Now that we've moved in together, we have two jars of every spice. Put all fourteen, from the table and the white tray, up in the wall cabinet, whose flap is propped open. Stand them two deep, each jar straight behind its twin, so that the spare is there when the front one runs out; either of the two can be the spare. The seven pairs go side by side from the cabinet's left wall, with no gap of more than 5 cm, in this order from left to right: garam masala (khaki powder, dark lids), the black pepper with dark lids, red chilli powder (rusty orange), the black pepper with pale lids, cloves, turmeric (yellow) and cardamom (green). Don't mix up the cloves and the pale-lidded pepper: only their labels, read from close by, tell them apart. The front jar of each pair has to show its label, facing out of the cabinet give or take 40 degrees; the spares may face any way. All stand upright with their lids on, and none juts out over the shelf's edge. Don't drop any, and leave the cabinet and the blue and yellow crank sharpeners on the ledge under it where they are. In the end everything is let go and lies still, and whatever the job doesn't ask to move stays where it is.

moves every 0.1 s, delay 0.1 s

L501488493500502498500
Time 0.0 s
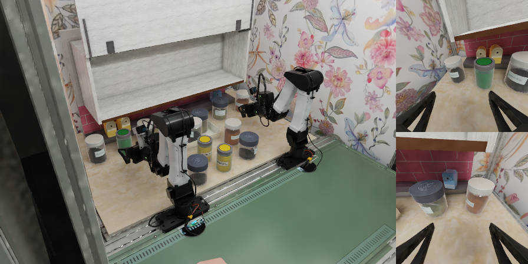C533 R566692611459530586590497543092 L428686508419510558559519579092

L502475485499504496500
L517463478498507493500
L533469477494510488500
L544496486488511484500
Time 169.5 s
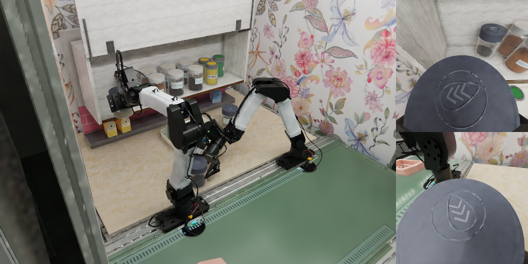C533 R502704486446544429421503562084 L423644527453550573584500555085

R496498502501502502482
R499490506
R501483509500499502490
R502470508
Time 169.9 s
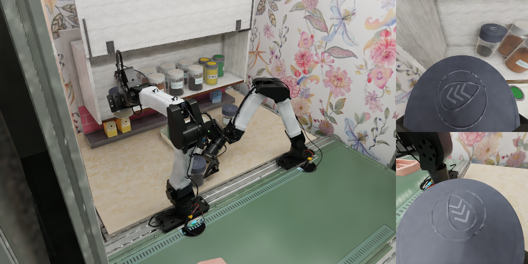C533 R501704487444545430423501563084 L423644527453550573584500555085

R503457506
R498445505499502502490
R493439504499506503490
R486446509499514502490
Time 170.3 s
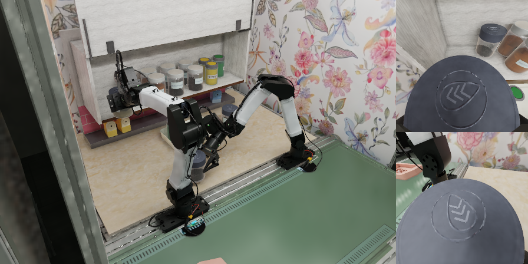C533 R500696489442545432424501565084 L423644527453550573584500555085

R481457515499520500490
R477471518499524499490
R474479518498526499490
R473481520498527500490
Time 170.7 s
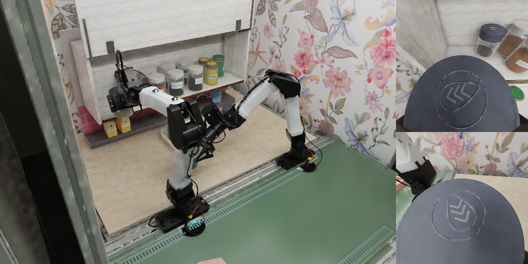C533 R493686493430545444438501578084 L423644527453550573584500555085

R470481522498528502490
R468484523499529502490
R468488523499529502490
R468492524499530502490
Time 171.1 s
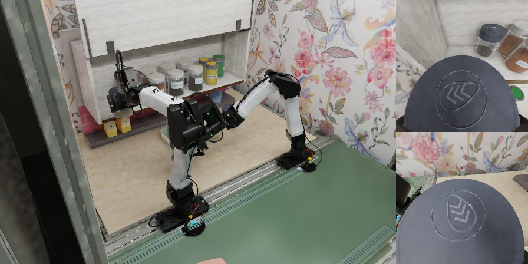C533 R484684499418546465461501592084 L423644527453550573584500555085

R469494525499530502490
R469494526499530503490
R470495527499530503490
R471496527499530502490
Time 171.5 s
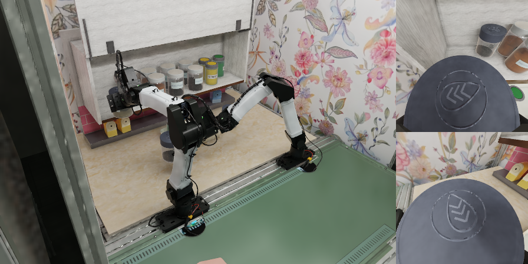C533 R474685504412545489488500599084 L423644527452550573584500555085

R473497526499531502490
R474498526499531501490
R477499526499530501490
R485499521500523501490
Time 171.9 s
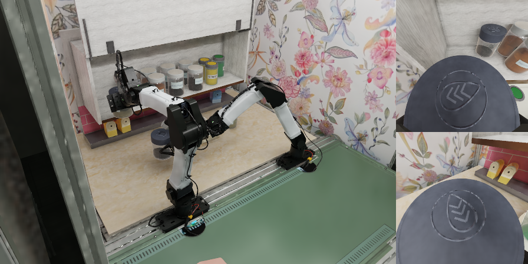C533 R463686510411544514516501599084 L423644527452550573584500555085

R490500520500520500490
R492500517500518500490
R490498514500517500490
R491498512501515500490
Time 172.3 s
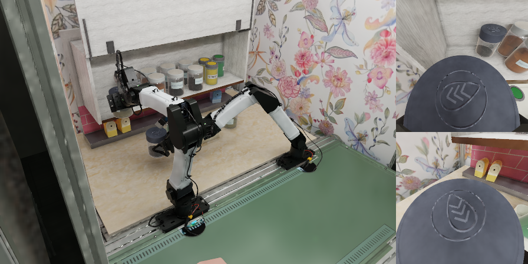C533 R458687515415544530535502594084 L423644527452550573584500555085

R497498509501511499490
R499498508501510499490
R499498507501509499490
R496498507501509500490
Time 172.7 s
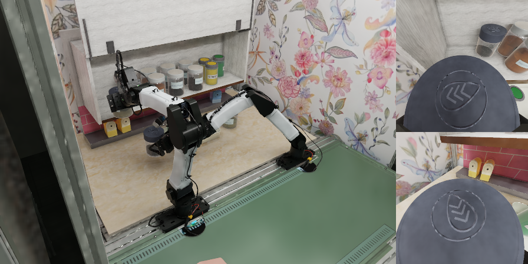C533 R455688517419544539544502590084 L423644527452550573584500555085

R495499507501509500490
R496499507501510500490
R499498505501508499490
R502497504501505499490
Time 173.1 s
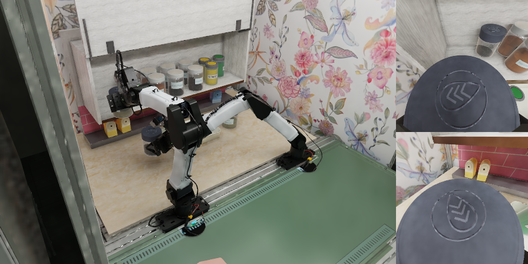C533 R453689519422544544550502586084 L423644527452550573584500555085

R503496502502503499490
R503496502502503500490
R502495502
R502495501
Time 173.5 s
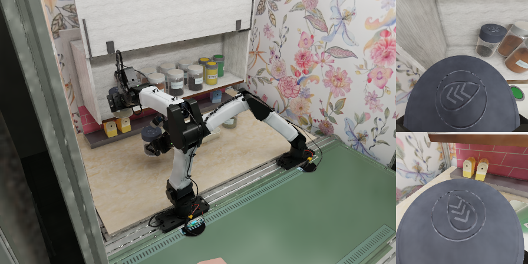C533 R453689520423544546552502585084 L423644527452550573584500555085

R501495500
R501496500
R500497500
hold
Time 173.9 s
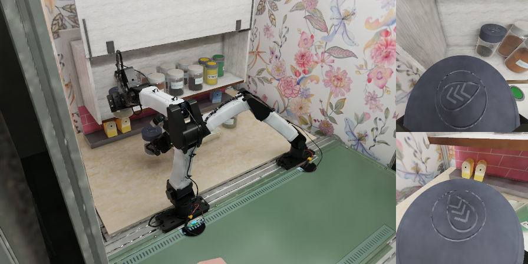C533 R453688519424544548554500584084 L423644527452550573584500555085

hold
hold
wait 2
R500505500 L493499513501499501490
R501510499 L486498526
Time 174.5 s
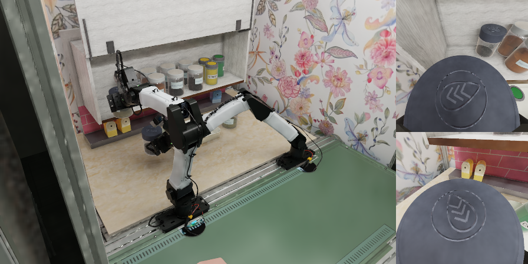C533 R453688520424543549554500584084 L423644527452550573584500555085

R502515499 L481497537
R502515499 L487498528
R503519498 L489499528
R503522498 L487499529
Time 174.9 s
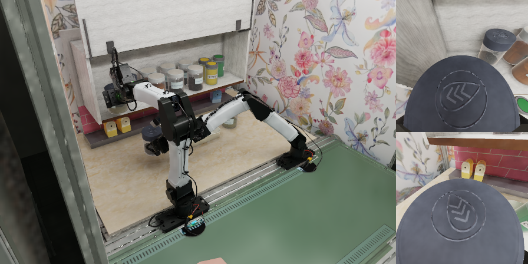C533 R453689520424543548554501584084 L416644536451549572583501555085

R503523498 L483499535
R503524499 L482505538
R503524499 L483509537
R503522499 L484507535500500498490
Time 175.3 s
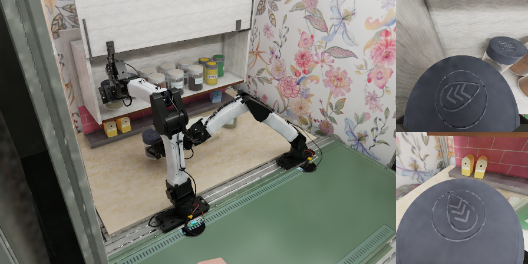C533 R454693519424543548554501584084 L409644547451549572583501556085

R503522499 L484506535
R504522499 L484505536
R504522499 L486508535
R504522499 L487514533498500498490
